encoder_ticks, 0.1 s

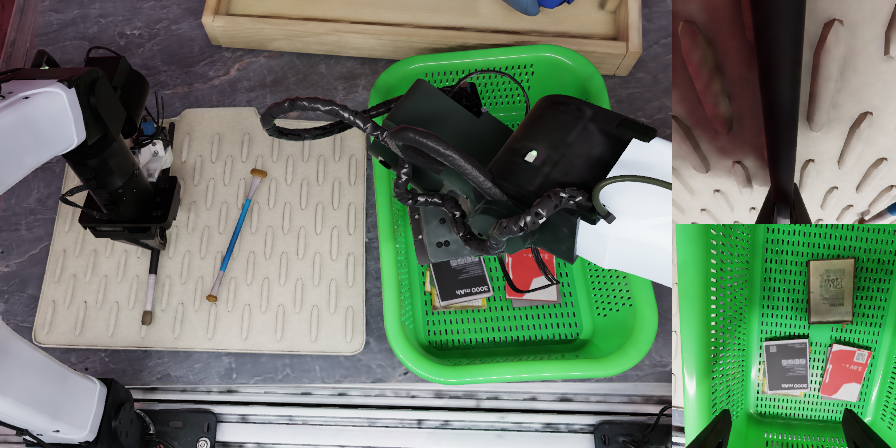R joints 54 90 76 -65 10 43, 212 -65 142, 26 3 -97, 17 -99 2, 75. L joints -1 100 58 -61 1 0, 235 299 20, -22 -2 -97, -1 -100 2, 10. Camera 7 11 705, 34 9 -94, 3 -100 -8
2663,3076,2912,1309,2159,2536,75,2042,3189,2711,1352,2057,2053,10

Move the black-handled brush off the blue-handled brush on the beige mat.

2663,3076,2912,1309,2159,2536,74,2042,3187,2714,1352,2049,2050,0
